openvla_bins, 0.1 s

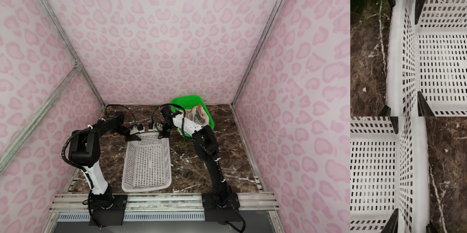R -108 132 947, -54 58 61, -8 -76 64, 30. L -238 142 938, 64 46 61, 8 76 -65, 30. Camera 904, 0 -63 -78

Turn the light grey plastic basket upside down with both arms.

128 129 128 128 127 127 0 128 128 128 128 128 129 0
